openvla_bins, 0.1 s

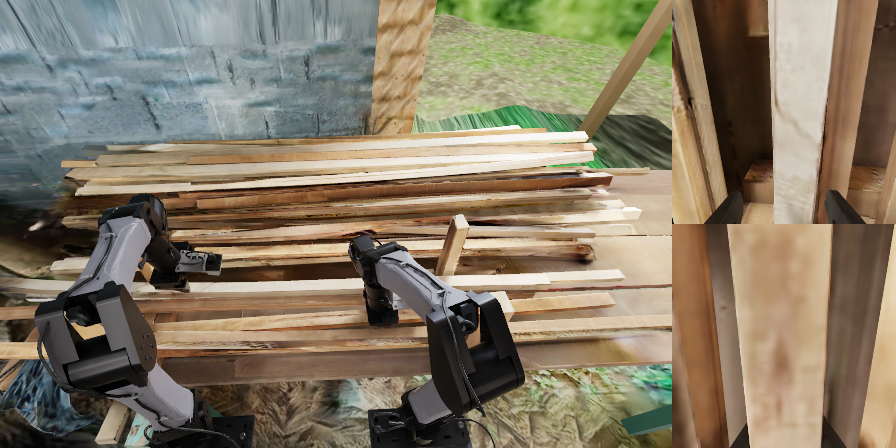R 114 230 787, 16 64 75, 6 75 -66, 32. L -360 133 780, 9 56 83, 3 83 -56, 53. Camera 807, 0 -66 -75

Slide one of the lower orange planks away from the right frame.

124 128 128 128 129 128 60 128 128 128 128 128 128 144
